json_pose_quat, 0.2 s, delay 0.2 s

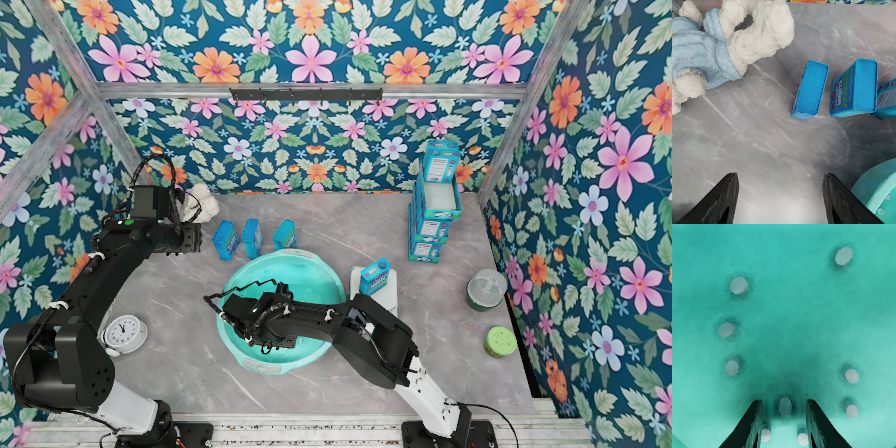R 235 76 22, 29 -3 -96, -10 -99 -1, 32. L 414 306 196, 57 1 -82, 1 -100 0, 61. Camera -112 -61 905, 63 -1 -78, -1 -100 0
{"right": {"position": [0.235, 0.076, 0.022], "rotation": [0.005, 0.988, -0.052, 0.147], "gripper": 0.032}, "left": {"position": [0.414, 0.306, 0.196], "rotation": [0.002, -0.955, -0.005, -0.297], "gripper": 0.061}}

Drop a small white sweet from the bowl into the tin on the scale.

{"right": {"position": [0.234, 0.075, 0.018], "rotation": [0.005, 0.989, -0.047, 0.140]}, "left": {"gripper": 0.060}}
